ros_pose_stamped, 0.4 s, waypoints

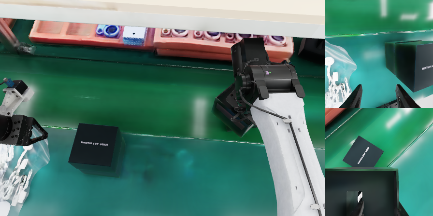R 384 -248 213, 29 -35 -89, -69 -72 6, 39. L 282 298 183, 22 -32 -92, -9 -95 31, 51. Camera 85 -41 769, 45 4 -89, 9 -100 0
right_pose: {position: {x: 0.3844, y: -0.2476, z: 0.2132}, orientation: {x: 0.904, y: -0.357, z: 0.206, w: 0.112}}
right_gripper: {position: 0.0395}
left_pose: {position: {x: 0.2821, y: 0.2980, z: 0.1826}, orientation: {x: 0.980, y: -0.027, z: 0.117, w: 0.161}}
left_gripper: {position: 0.0507}

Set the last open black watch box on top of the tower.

right_pose: {position: {x: 0.3324, y: -0.0828, z: 0.2492}, orientation: {x: 0.952, y: -0.196, z: 0.228, w: 0.056}}
right_gripper: {position: 0.0353}
left_pose: {position: {x: 0.2819, y: 0.2979, z: 0.1826}, orientation: {x: 0.980, y: -0.027, z: 0.117, w: 0.161}}
left_gripper: {position: 0.0511}
